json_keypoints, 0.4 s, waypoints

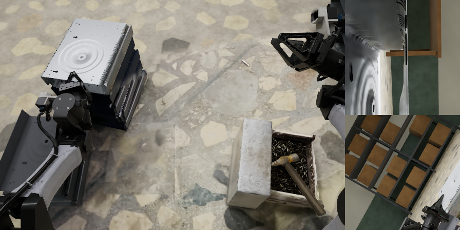R 453 -201 436, 35 90 25, 49 5 -87, 39. L 476 374 285, 94 35 0, 0 -2 100, 3. Camera 21 -2 862, 48 9 -87, 5 -100 -8
{"right": {"points": [411.1, -309.1, 405.8, 438.9, -202.4, 461.7, 468.0, -199.4, 410.2]}, "left": {"points": [364.0, 331.4, 284.9, 476.4, 373.3, 296.9, 476.4, 373.7, 273.9]}}

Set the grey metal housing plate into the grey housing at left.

{"right": {"points": [411.0, -309.1, 406.1, 438.7, -202.4, 462.1, 468.0, -199.4, 410.0]}, "left": {"points": [364.0, 331.5, 285.5, 476.2, 373.5, 317.7, 476.3, 374.2, 254.5]}}
